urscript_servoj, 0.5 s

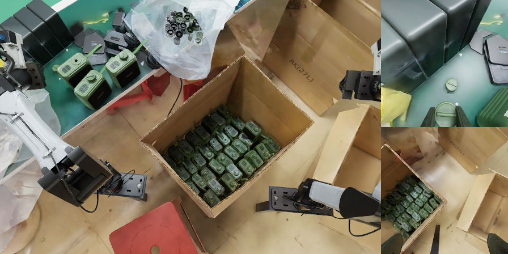R joints -12 76 99 -84 -4 -11, 269 -364 880, 49 -4 -87, -1 -100 4, 92. L joints 52 72 76 -54 31 28, 266 516 846, 75 12 -66, 19 -98 4, 23. Camera -99 47 1487, 34 3 -94, 9 -100 0
servoj([-0.2113, 1.3259, 1.7305, -1.4734, -0.0668, -0.1920]) # right
rq_move(1) # right
servoj([0.9066, 1.2591, 1.3346, -0.9442, 0.5390, 0.4921]) # left
rq_move(191) # left

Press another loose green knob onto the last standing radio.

servoj([-0.2117, 1.3280, 1.7241, -1.4870, -0.0839, -0.2031]) # right
rq_move(0) # right
servoj([0.8648, 1.3632, 1.6444, -1.2368, 0.7560, 0.8262]) # left
rq_move(255) # left
